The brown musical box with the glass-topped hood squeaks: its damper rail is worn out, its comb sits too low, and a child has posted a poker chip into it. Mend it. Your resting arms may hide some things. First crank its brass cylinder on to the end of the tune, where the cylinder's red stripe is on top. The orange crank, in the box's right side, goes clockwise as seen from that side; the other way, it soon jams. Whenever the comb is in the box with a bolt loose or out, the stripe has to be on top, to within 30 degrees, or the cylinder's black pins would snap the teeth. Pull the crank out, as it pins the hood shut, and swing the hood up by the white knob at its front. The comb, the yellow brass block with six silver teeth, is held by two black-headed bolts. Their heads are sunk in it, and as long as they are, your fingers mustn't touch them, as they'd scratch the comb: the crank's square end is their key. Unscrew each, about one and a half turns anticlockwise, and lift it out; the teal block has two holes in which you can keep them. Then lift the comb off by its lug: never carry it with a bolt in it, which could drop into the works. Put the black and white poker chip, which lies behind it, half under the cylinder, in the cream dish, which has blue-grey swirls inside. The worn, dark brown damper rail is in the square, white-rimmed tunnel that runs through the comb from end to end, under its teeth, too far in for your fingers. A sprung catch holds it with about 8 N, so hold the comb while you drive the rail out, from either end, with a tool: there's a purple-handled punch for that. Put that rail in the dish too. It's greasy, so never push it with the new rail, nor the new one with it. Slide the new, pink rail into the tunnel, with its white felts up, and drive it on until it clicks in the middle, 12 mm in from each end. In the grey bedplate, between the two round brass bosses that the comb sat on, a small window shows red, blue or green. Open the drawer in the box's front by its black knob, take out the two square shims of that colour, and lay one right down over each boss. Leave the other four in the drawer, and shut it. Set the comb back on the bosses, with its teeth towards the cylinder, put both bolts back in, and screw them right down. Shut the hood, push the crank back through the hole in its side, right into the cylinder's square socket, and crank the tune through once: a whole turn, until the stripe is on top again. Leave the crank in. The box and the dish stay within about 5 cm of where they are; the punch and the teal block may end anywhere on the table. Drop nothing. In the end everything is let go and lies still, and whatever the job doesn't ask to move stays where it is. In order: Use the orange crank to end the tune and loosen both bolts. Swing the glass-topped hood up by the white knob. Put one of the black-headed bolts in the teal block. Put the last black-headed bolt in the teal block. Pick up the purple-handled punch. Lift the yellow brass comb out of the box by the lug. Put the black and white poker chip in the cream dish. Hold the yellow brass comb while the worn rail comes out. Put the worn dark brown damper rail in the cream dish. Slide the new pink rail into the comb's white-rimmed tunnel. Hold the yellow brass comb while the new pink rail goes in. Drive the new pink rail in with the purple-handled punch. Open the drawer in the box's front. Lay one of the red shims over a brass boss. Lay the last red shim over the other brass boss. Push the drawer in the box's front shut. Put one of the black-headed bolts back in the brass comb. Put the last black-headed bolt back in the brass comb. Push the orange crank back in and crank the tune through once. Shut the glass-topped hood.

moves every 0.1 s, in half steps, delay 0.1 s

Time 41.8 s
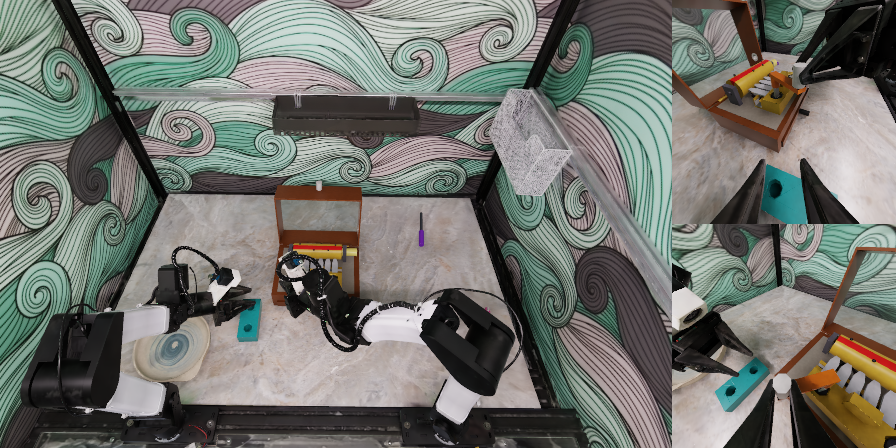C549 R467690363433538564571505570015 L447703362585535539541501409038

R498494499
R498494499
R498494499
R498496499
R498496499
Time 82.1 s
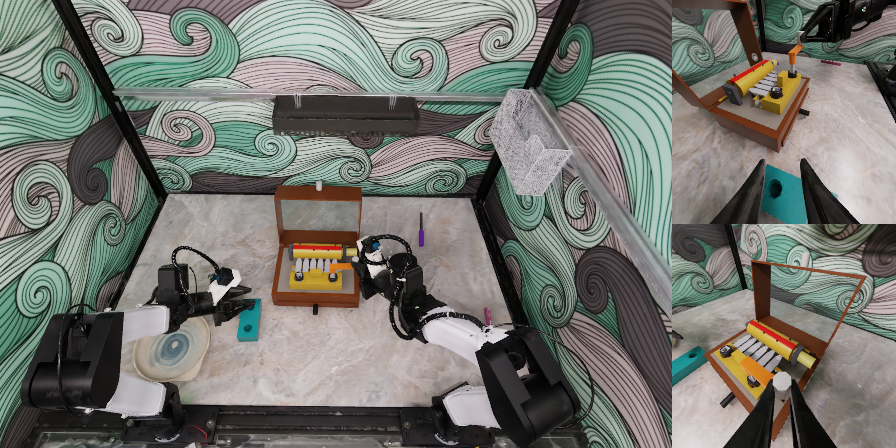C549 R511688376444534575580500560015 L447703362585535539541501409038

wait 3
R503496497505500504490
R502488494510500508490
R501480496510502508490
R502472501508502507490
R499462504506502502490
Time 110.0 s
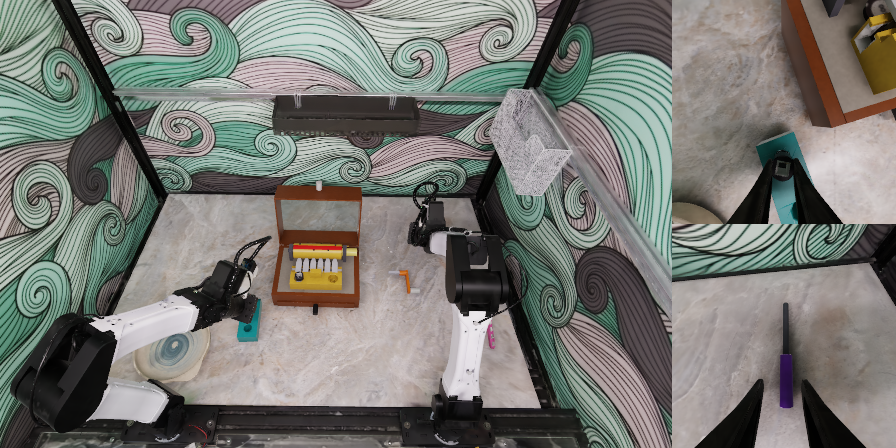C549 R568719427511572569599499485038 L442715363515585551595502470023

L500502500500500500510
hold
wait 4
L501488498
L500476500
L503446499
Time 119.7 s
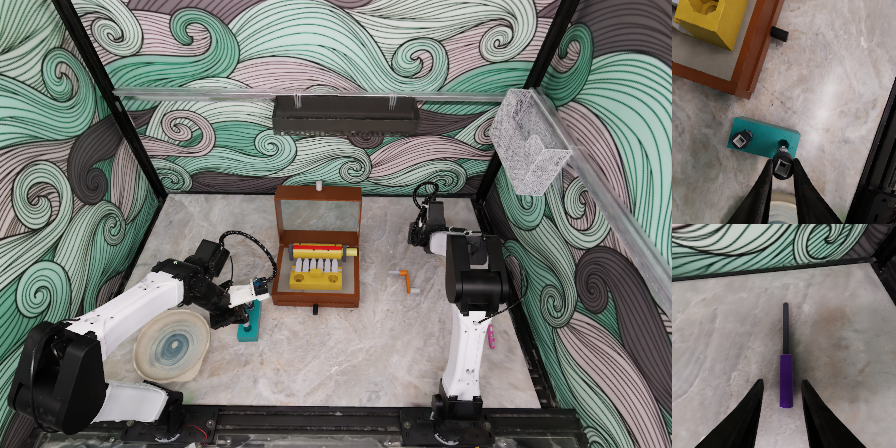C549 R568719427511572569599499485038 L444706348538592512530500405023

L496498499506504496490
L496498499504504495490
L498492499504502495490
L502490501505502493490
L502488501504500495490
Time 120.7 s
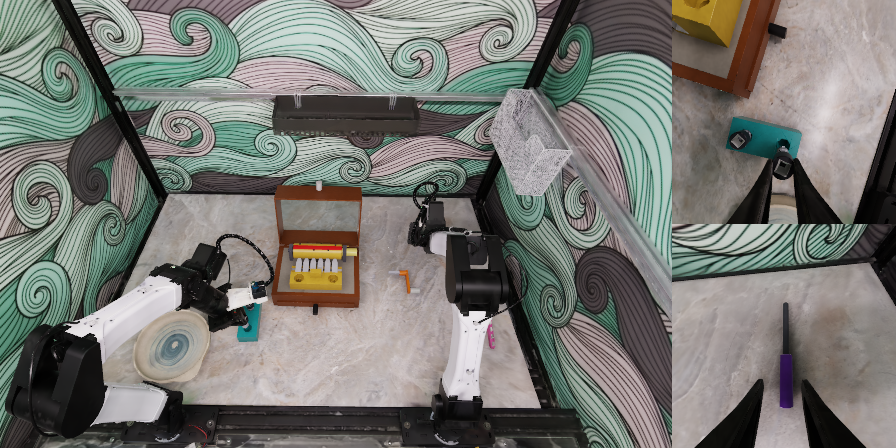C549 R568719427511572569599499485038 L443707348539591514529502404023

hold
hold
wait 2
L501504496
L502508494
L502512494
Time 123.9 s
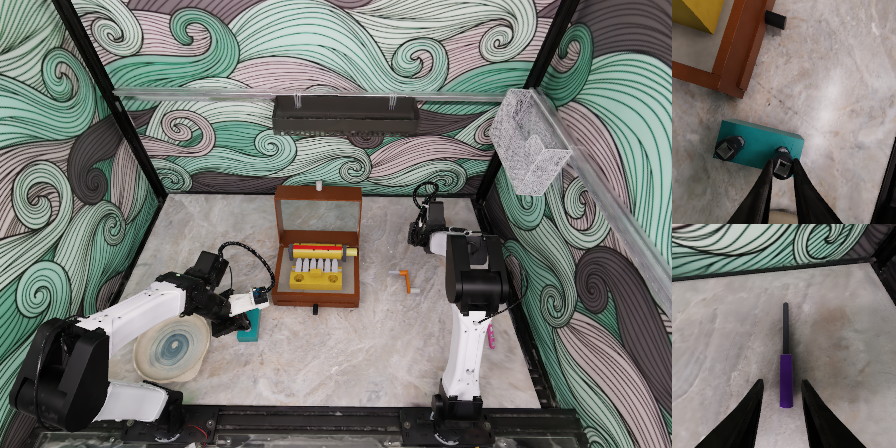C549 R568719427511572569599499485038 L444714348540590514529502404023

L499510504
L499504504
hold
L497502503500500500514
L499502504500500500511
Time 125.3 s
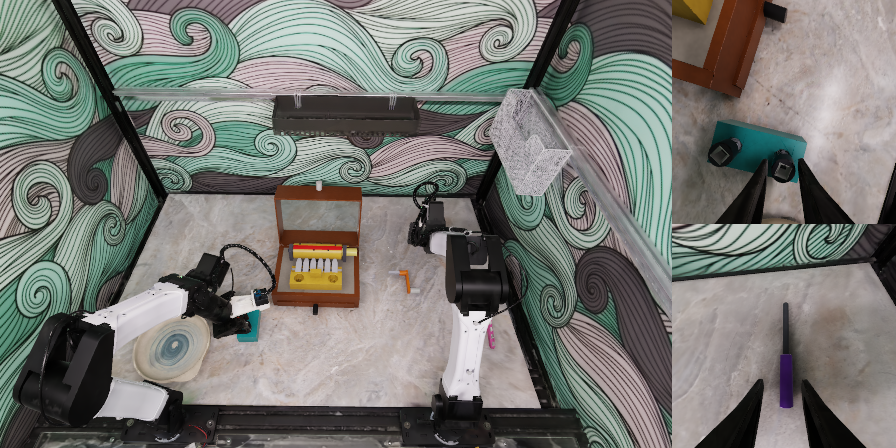C549 R568719427511572569599499485038 L444716347540591512529500404033

L533426530505508487500
L555422550507514477500
L568436551503518471500
L572458542499520471500
L575462539499522470500
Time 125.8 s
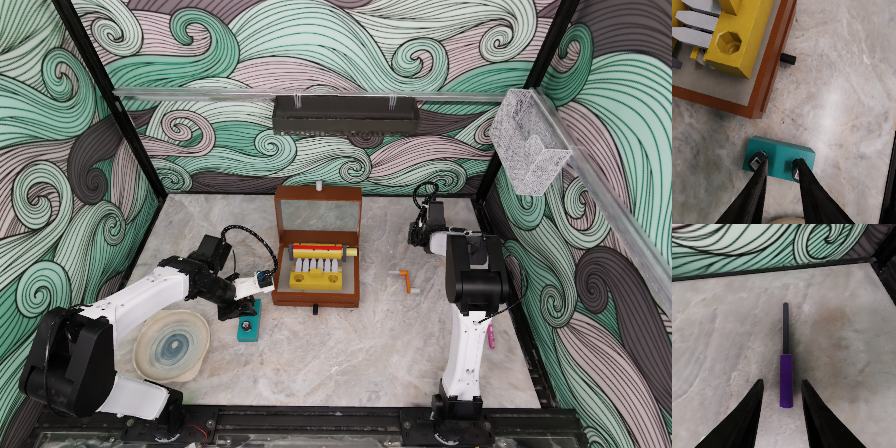C549 R568719427511572569599499485038 L451706357549586513524501403033

L578454546503522467500
L580448553506522464500
L583448557507522462500
L584446555507524462500
L582448552508524464500
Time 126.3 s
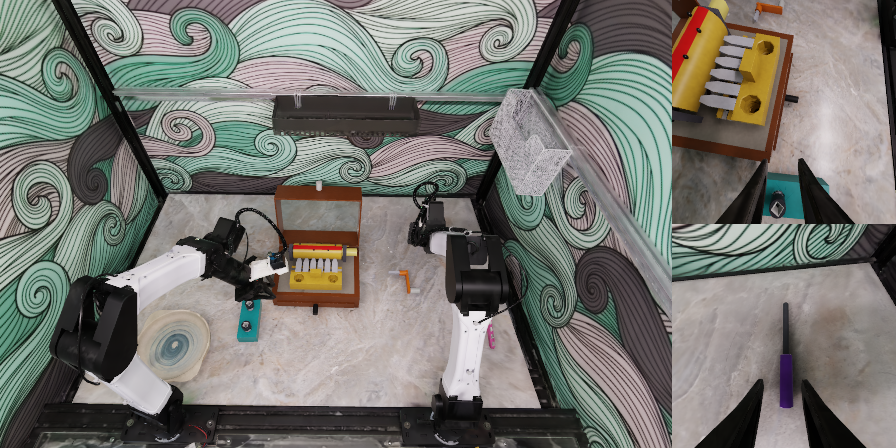C549 R568719427511572569599499485038 L463700367564576508514498401033

L581448552508522464500
L575452545507520466500
L564456539506518468500
L556460533505516472500
L546466525505514476500
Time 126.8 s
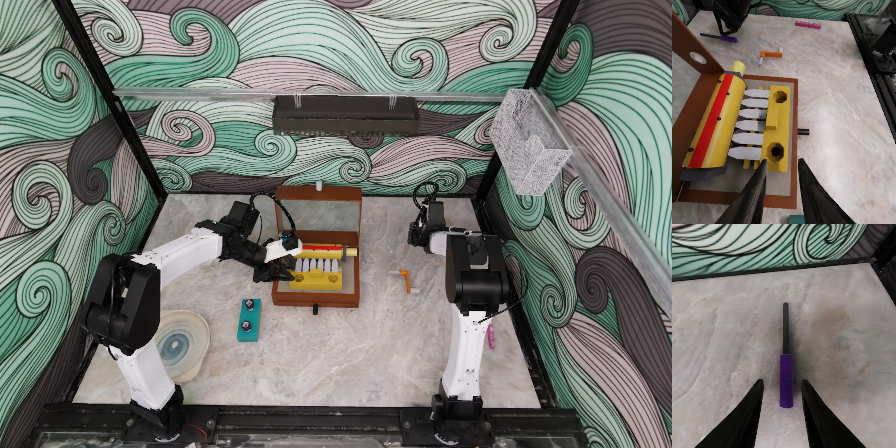C549 R568719427511572569599499485038 L475695376576565503505499400033

L536480517505512483500
L529494509503510486500
L522500509503508488500
L520504510504508489500
L520504510504508489500
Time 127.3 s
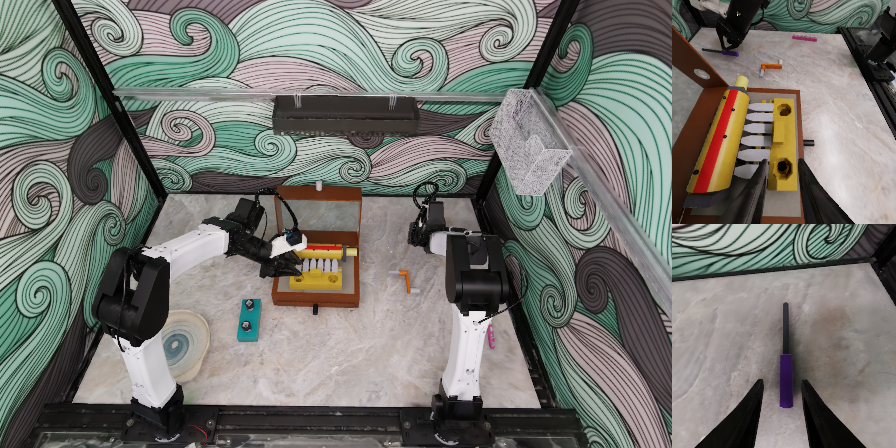C549 R568719427511572569599499485038 L478695378579561501502499400033

L519506507504508489500
L517508505504508491500
L516504502503506493500
L513502499500506494500
L512500498500506494500
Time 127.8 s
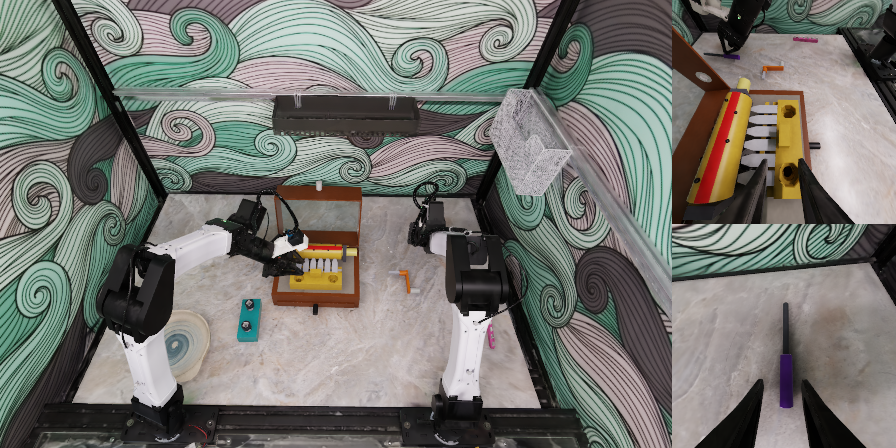C549 R568719427511572569599499485038 L479696379581559502501501400033

L510502496499506493500
L510502496499506493500
L510500497499504493500
L508500497
L505500498
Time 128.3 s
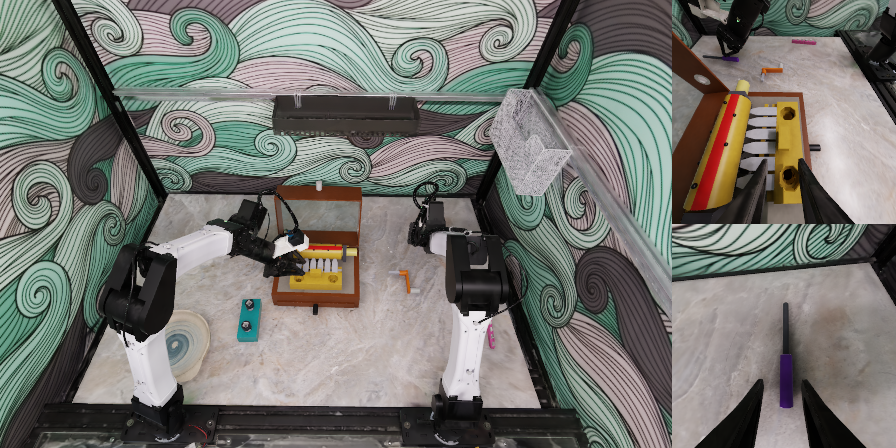C549 R568719427511572569599499485038 L480697379582557500500501400033

L503500497
hold
hold
hold
hold
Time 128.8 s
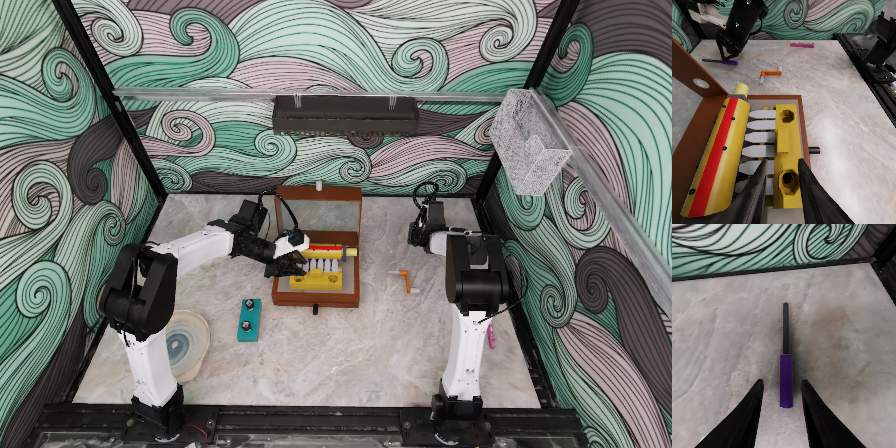C549 R568719427511572569599499485038 L481696379583556500499501400033

hold
R501504498 L506506500
R501510498 L511510500
R502522494 L522516500
R505530493 L525520501
R506536491 L526518504
R507534494 L520516508
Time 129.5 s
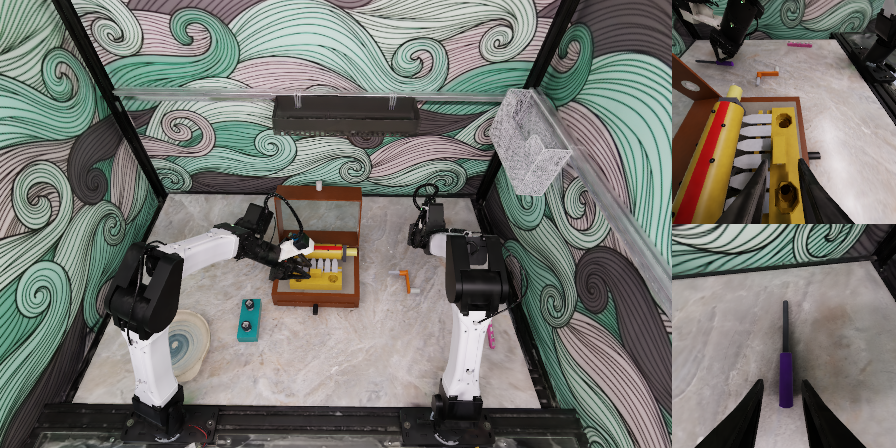C549 R568721426511572569599499485038 L485699377583556497497500400033

R505530498 L515512510501494503500
R502526501 L513512512502494505500
R502526501 L511512511502494505500
R501528498 L511514511502494505500
R501528498 L510514513500492504500
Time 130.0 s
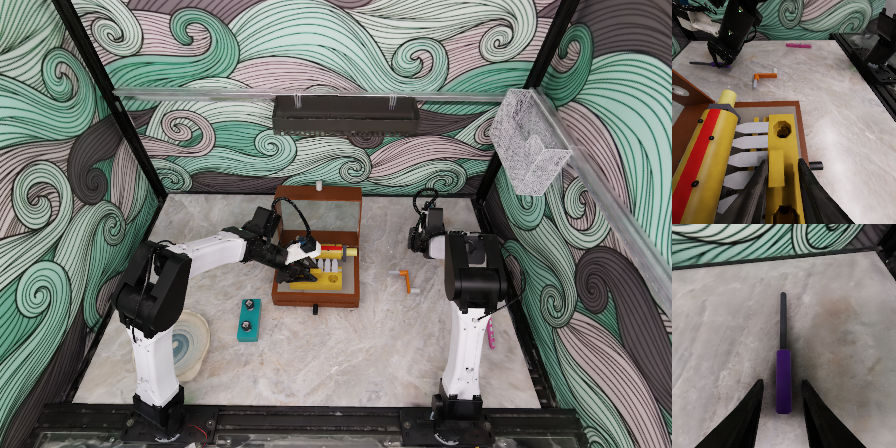C549 R569725426511571569599499485038 L489701377583555497496501400033

R501524498 L506512513500492504500
R501518498 L501508513500492504500
R501514498 L497506514502494505500
R501512498 L495504513502494505500
R501512496 L496506511502494505500
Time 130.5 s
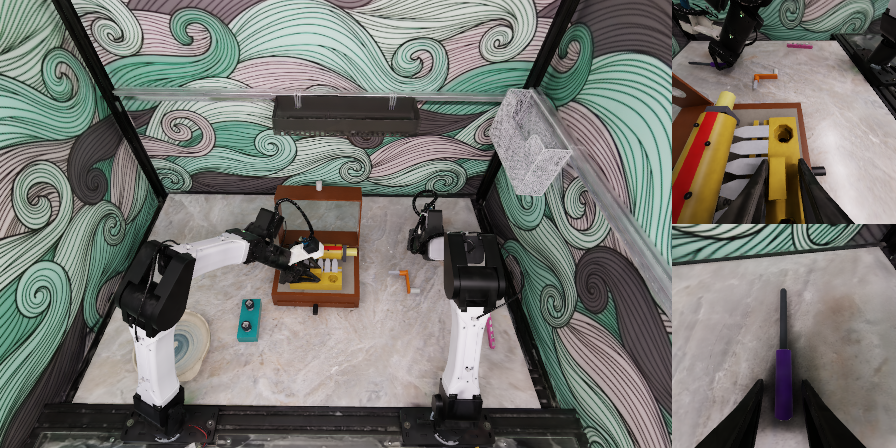C549 R569726427511571569599500485038 L490702377584555497496500400033

R501512496 L496504511502494505500
R501508496 L496504511502494505500
R501506498 L497502507
R501506496 L498500506
R501506496
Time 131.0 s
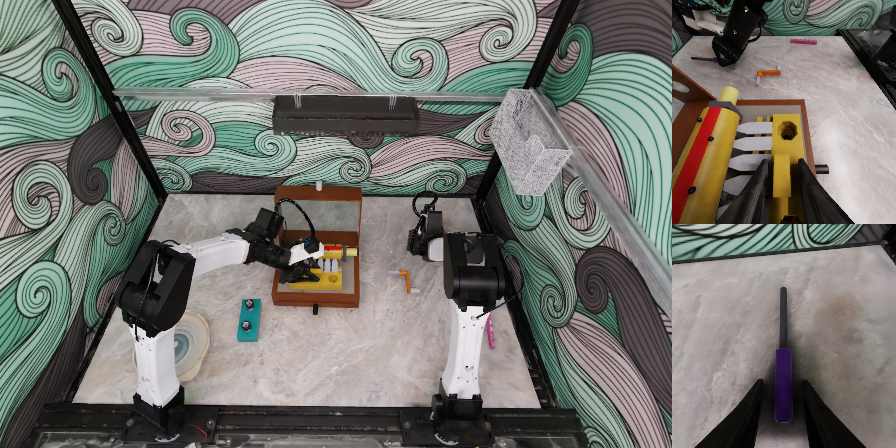C549 R569727427511571570599500485038 L489703379582557500499501400033

R501506496
R501506496 L500496500
R500506496 L500496500
R500506496
R500506496
R500506496
R500506496
R499506497
R499506497
R499506497497500501462 L500496500501500498467
R499504497497500501462 L501496498501502498467
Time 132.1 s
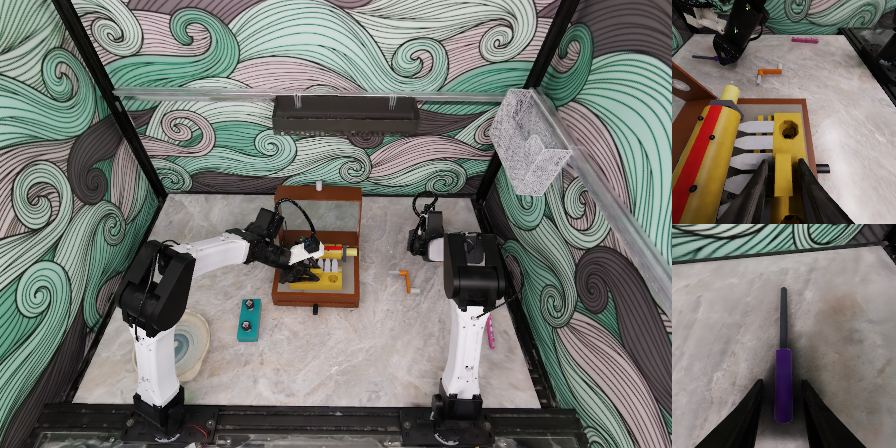C549 R569727427510571570599500486018 L489703379582557500499501400014

R501506496496500499483 L501496498501502498487
R501504496496502499486 L501498498500502500487
R501504496496502499486 L501498498500500500487
R501504496497502501486
R501504496
R501504496
R501492496 L500494500
R501478496 L500490500
R493462475498488499490 L500476500
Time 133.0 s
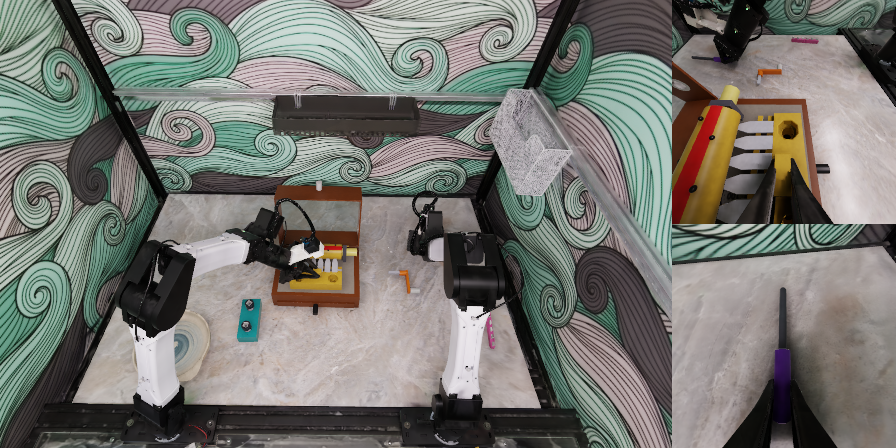C549 R569727427510571569599500486016 L489703379582557500499501400014

R485444457498476499490 L500462500
R474440436500462500490 L500434500
R465436432504450500490 L500404500
R458436442510446502490 L498410467501498496490
R457434452514444501490 L496422436502496494490
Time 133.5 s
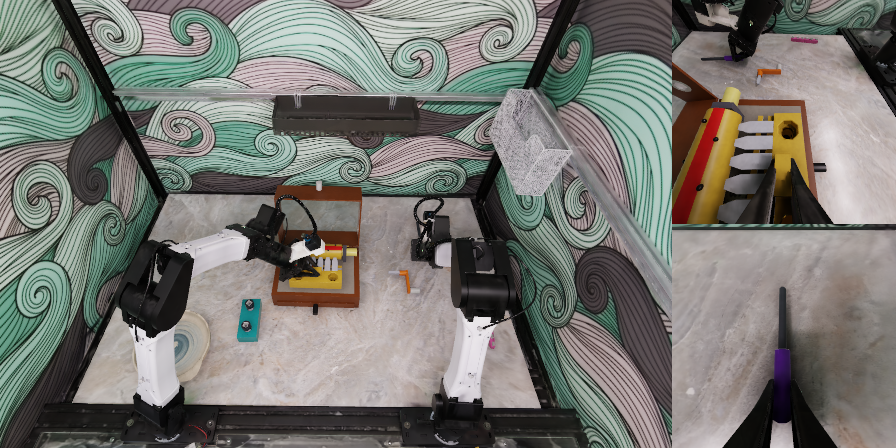C549 R567726412499577564600499502016 L489699378580560499500499400014

R458432470518452503490 L495440431505494493490
R460430475521454502490 L501468427505494493490
R461428478521456502490 L504484437507492492490
R465424475523456503490 L502492436510488491490
R465422475525454503490 L506488438513488490490
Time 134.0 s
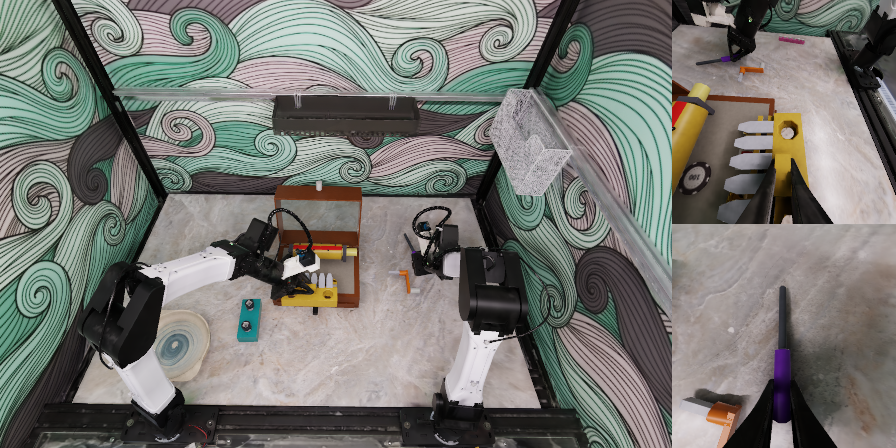C549 R562725401483579559596502526016 L485699359579562499503494400014

R465420475525454503490 L510480444516488487490
R463422474525454503490 L510476448517486485490
R464424473525454503490 L509478450517486485490
R462428470525454503490 L510480448517486485490
R463430468525454503490 L512482449517484485490
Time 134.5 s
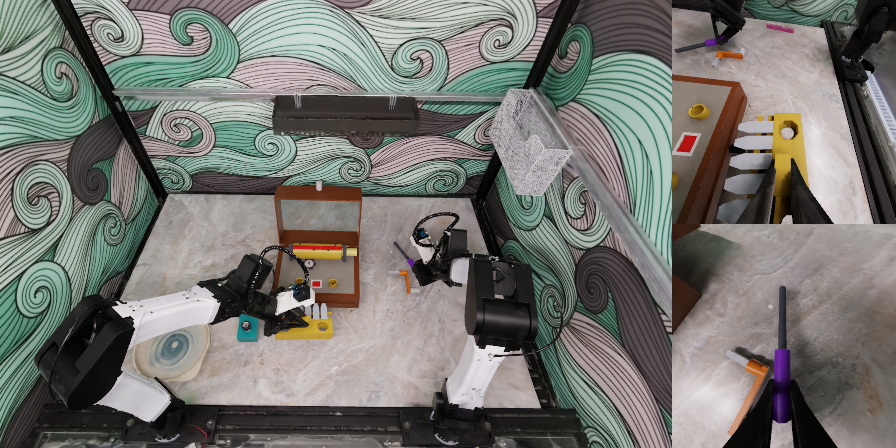C549 R558721391468578553588503547016 L483704341578563503508495400014

R460432465524452505490 L512488453515484484490
R460430460524450505490 L513494458515484484490
R464434466522454504490 L515490474515484484490
R460434456521450506490 L519500495515484484490
R457436446521446506490 L524506516516486483490
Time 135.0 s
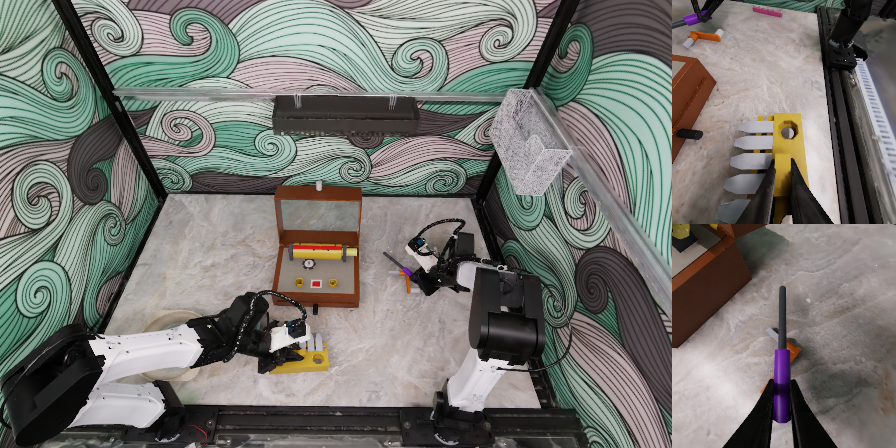C549 R554717381455578544574504567016 L480712325576565506512495401014

R454434436521442506490 L525516529516488481490
R452432431520440508490 L527522530516492481490
R452436427520438508490 L529508529516494481490
R452436427520438510490 L521510523512494486490
R453434429520438510490 L512506518507494492490
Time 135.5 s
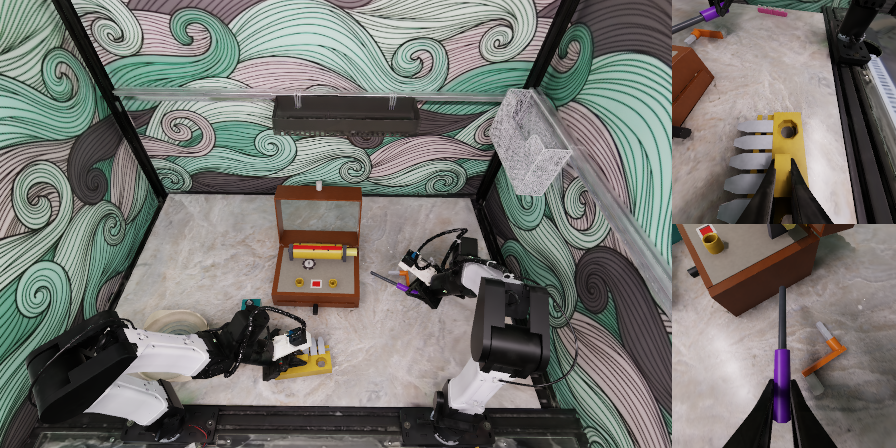C549 R548713365442577526548507587016 L483718327580559511515499401014

R454432432522438511490 L506504513506494496490
R454432432522438511490 L503504510503494499490
R451434429522438511490 L501504507
R452440425519440512490 L501504507
R451446424519440512490 L501504507
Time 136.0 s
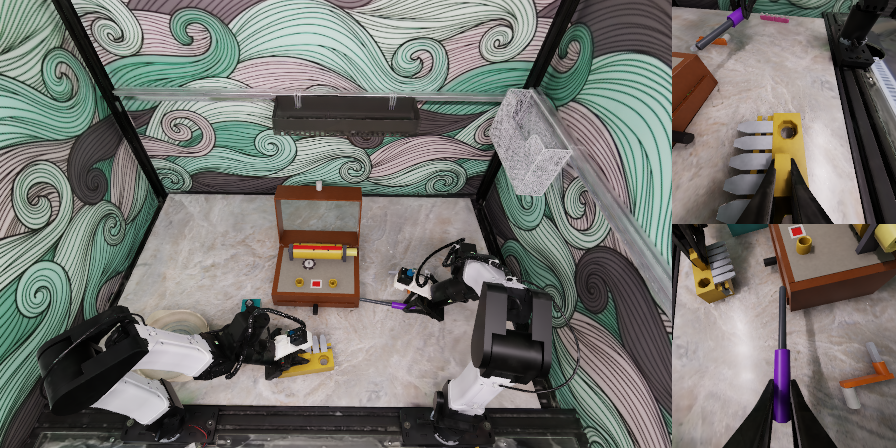C549 R544709351435575504515507599016 L483718328581557513515500401014

R455478435519448512490 L500502506
R460510443517454511490 L499502504
R470522458515466510490 L497504501
R477540478513478510490 L497504501
R482550501516488509490
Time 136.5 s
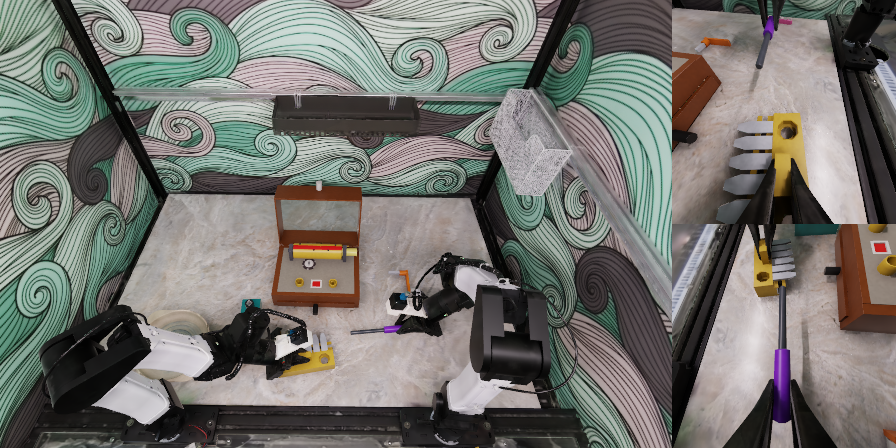C549 R539712338433573487489507599016 L484718328581557514517500402014

R482554512517494507490
R484546519519496506490
R486522525521498506490
R481512525519498506490
R474506522517500507490
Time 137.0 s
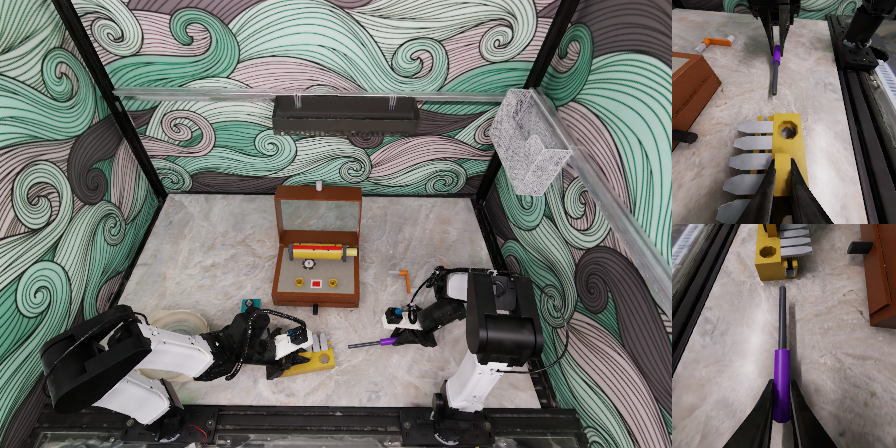C549 R538723337433573486486506599016 L484718328581557515517500402014

R470506516514500508490
R471504512512502509490
R474500516512504509490
R474498517510504508490
R472498517509502510490
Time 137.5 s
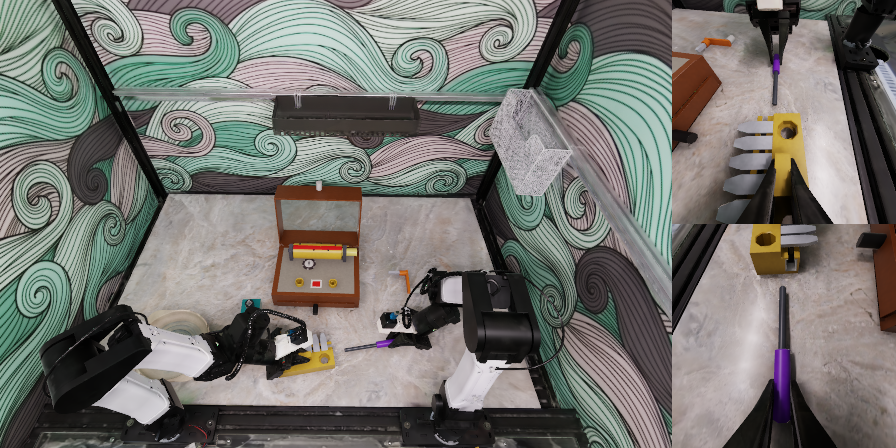C549 R535726337434574487484504599016 L484718328581557515517500402014

R473500515510502508490
R478498513510502508490
R485498511509502504490
R490496513510502502490
R493496512510500502490
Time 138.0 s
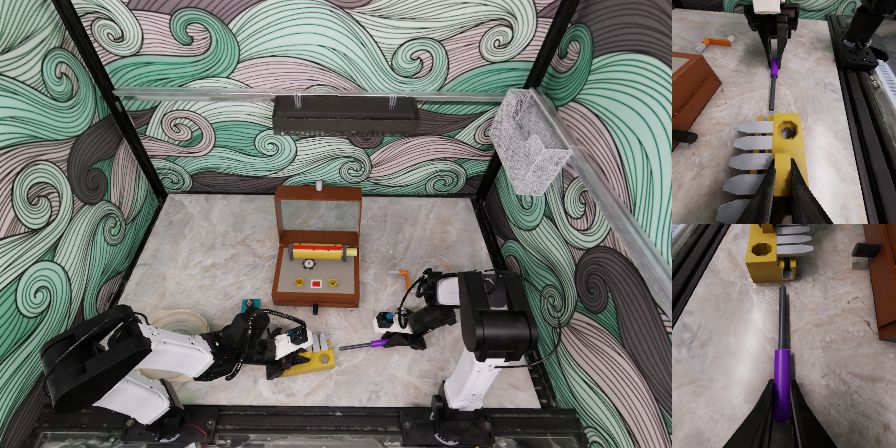C549 R532727337431572487485504599015 L484718328581557515517500402014

R493496512510500502490
R493498512510500502490
R494496510510500502490
R496496509508500501490
R497496507506500500490
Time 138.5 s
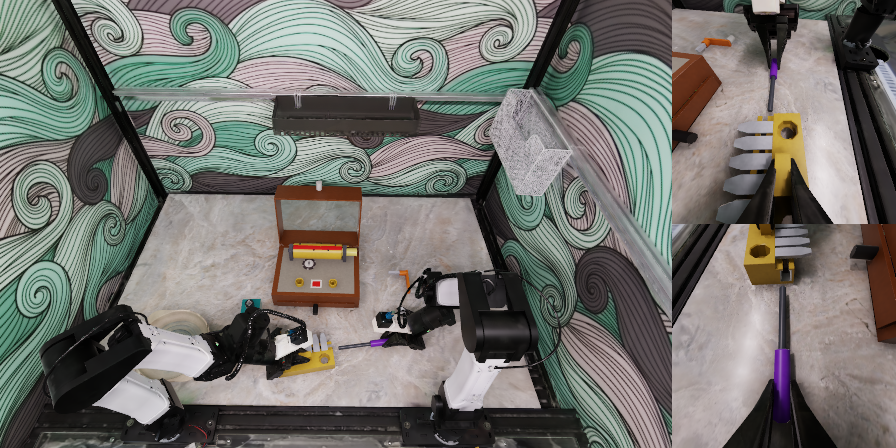C549 R532727337431571488486503599015 L484718328581557515517500402014

R497498507506500500490
R499496508506500500490
R500496506
R500496506
R500498504
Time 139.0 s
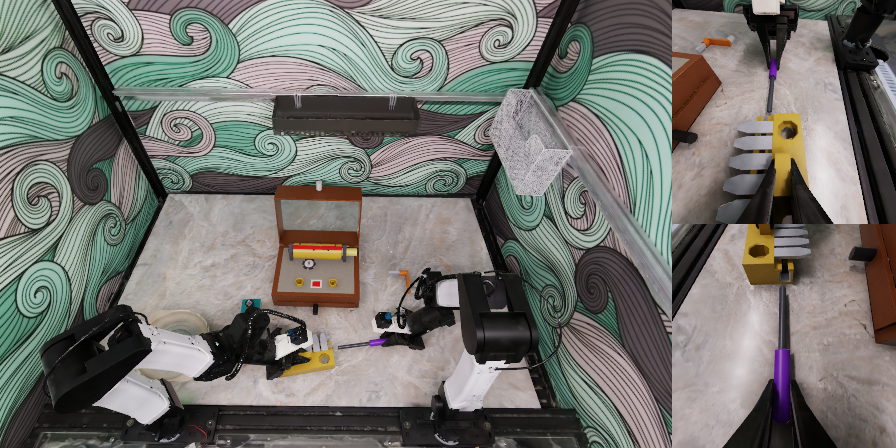C549 R531727338431572490485500599015 L484718328581557515517500402014

R500498504
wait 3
R495496502500498500490
R488494502
R487494501
R487494501500496500490
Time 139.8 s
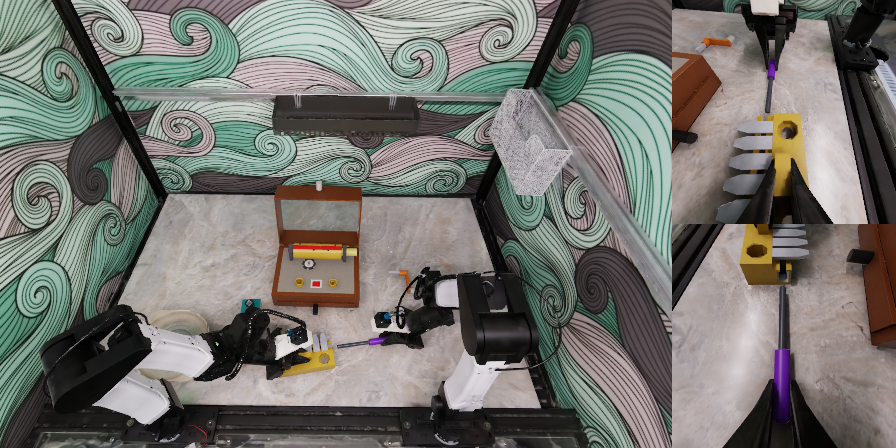C549 R530727339431572490484499599015 L484718328581557515517501402014

R488494502
R491494501
R493494501
R496494500
R496494500
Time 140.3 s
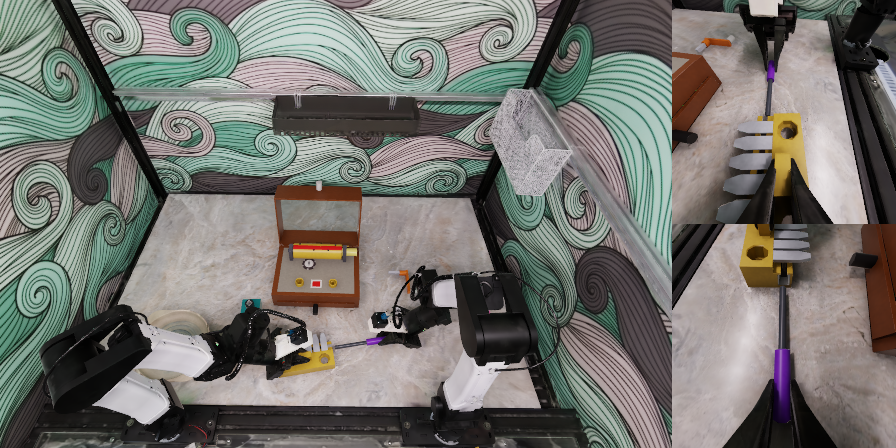C549 R529727339432572489483499599015 L484718328581557515517501402014

R497494501
R497494501
R497494501
R497494501
R496494499
R497496497
R498498495
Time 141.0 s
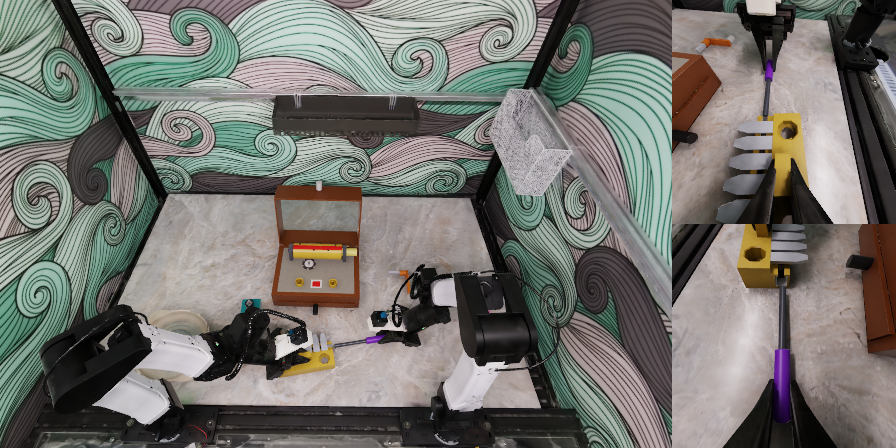C549 R529726339432572489483498599015 L484718328581557515517501401014

R500498496
hold
hold
hold
hold
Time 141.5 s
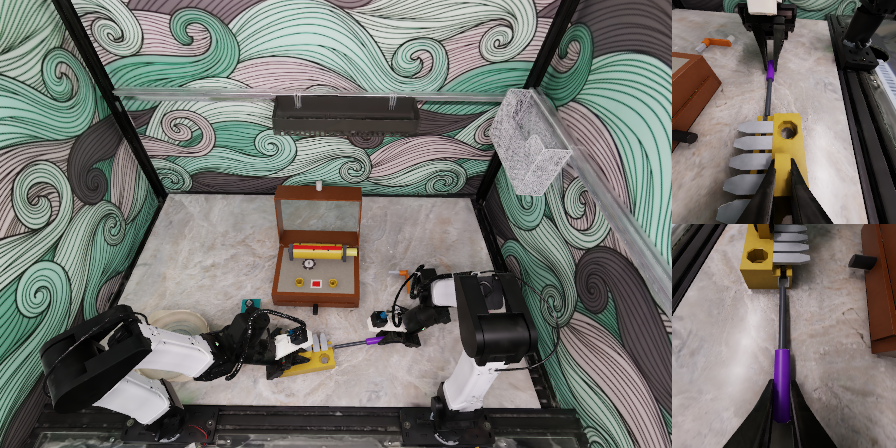C549 R529726339432572489483500599015 L484718328581557515517501401014

hold
hold
R500496500
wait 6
R497500501
R495500502
R495500502
R492500503
R490500503
R488500504
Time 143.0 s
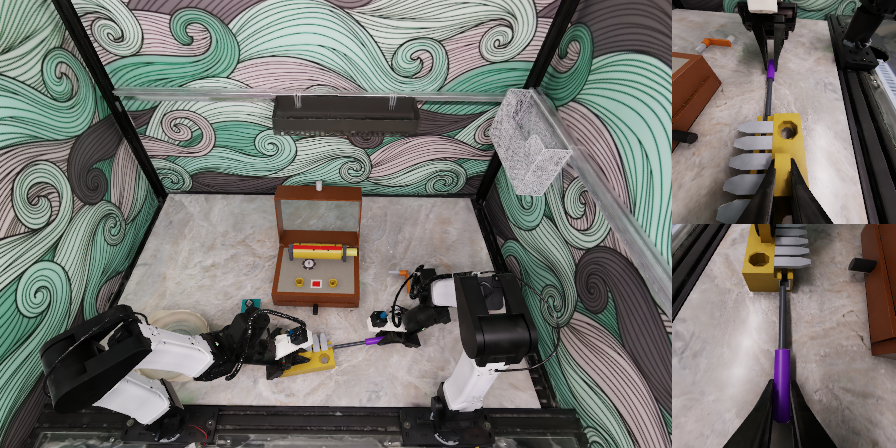C549 R528726338432572488482500598015 L484718328581557515517501401014

R486500503
R484502502
R478502502
R475504499
R474506496
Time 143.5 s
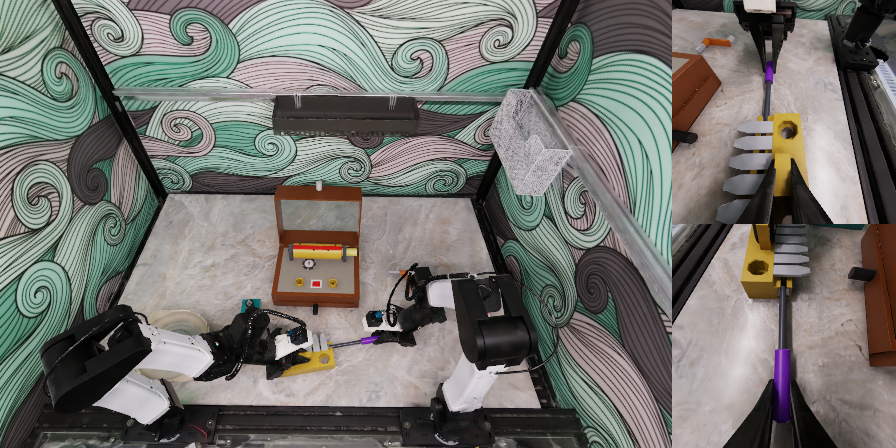C549 R525725338432572488481499598015 L484718328581557515517501401014

R474506496498506499490
R471506497
R467504497
R468504498
R470504499
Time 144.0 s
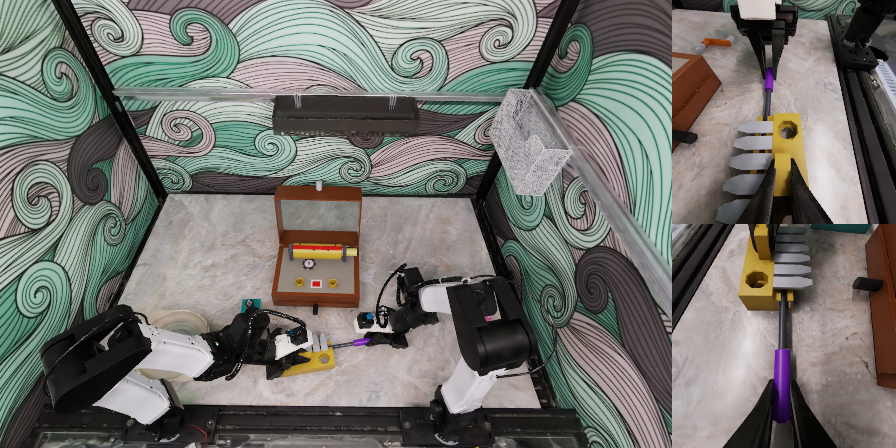C549 R519725337432572488482500598015 L484718328581557514517501401014

R470504499
R468504498
R468504498
R468504498
R470504499
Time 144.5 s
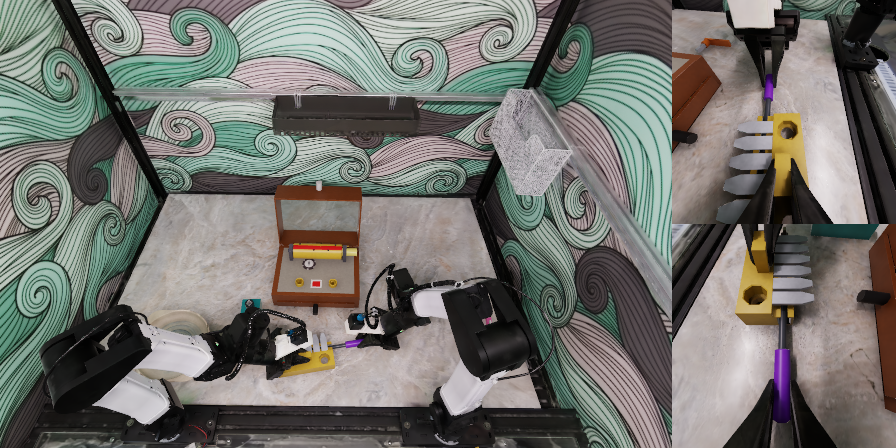C549 R514725336432572487483501598015 L484718328581557514517501401014

R474504500
R478504500
R478504500
R478504502
R478504502
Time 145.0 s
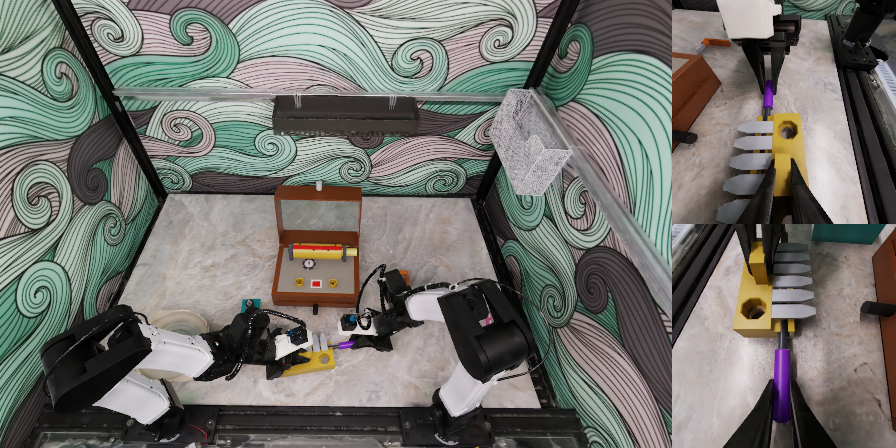C549 R510725335432572487483501599015 L484718328581557514517501401014

R485504500
R491506501
R497508501
R499506502
R499506502
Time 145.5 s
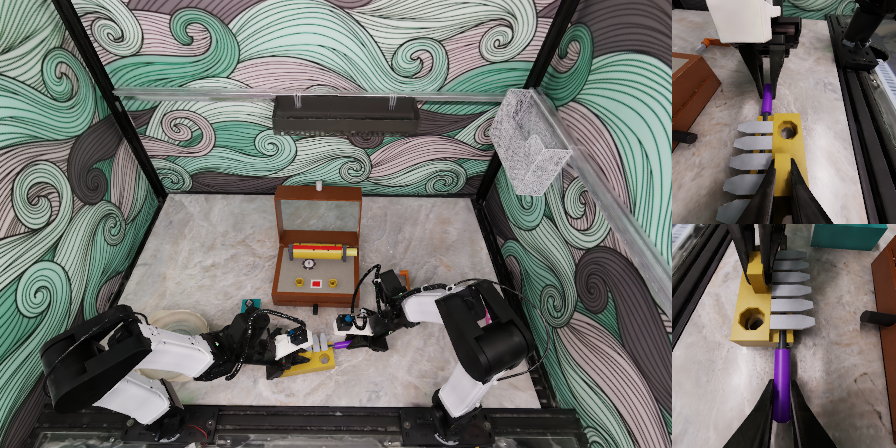C549 R508725335432572487483501599015 L484718328581557514517501401014

R499506502
R499506502
R501504503
R501504503
R503502503
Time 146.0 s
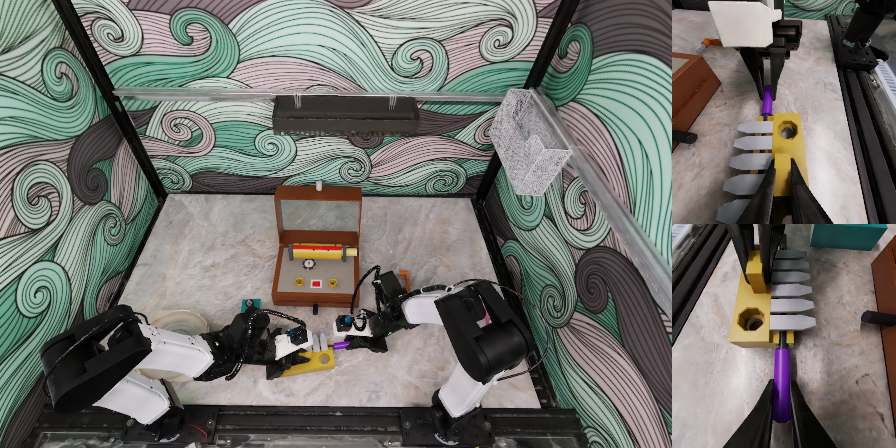C549 R508725335431572488484501599015 L484718328581557514517501401014

hold
hold
hold
hold
R504500501 L500498500
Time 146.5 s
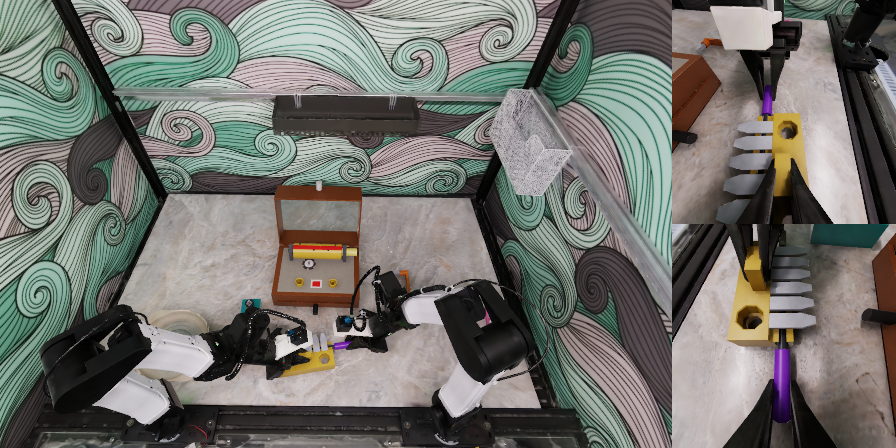C549 R508726335432572489484500599015 L484718328581557514517501401014

R506500500 L500496500
R523500503 L502494501
R537502504 L502494501
R552502504 L502494501
R559502504 L502494501
R561500505 L502494501
R562500507 L502494501
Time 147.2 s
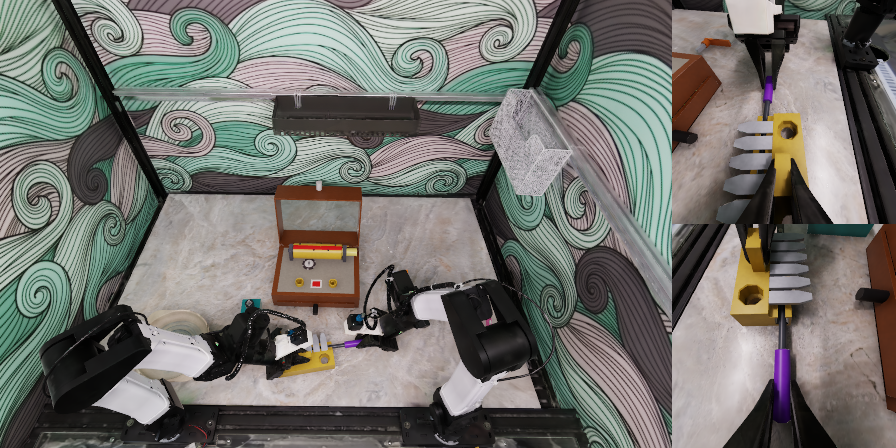C549 R518726337432572490486500599015 L483718328581557514517501401014

R559500509500494500490 L502494501
R559500509500492500490 L501494503
R553484506500492500490 L503496503
R550468505500494500490 L503496503
R547458501497504501490 L504496501501502498520
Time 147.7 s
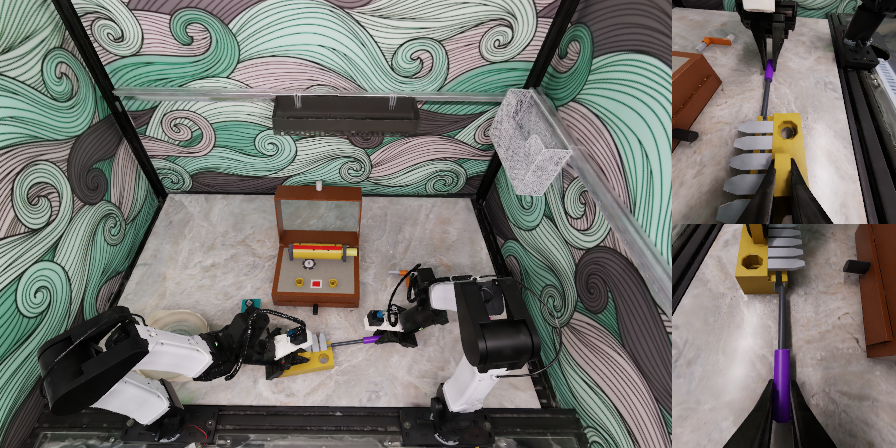C549 R529724341432573493486497599015 L483718328581557515517501402014

R549454490495514502490 L504496501501500498520
R548464483493528501490 L503496503501500498517
R546478482491538501490 L503496510
R541492478488544502490 L501490509
R540500480485550505490 L499484508
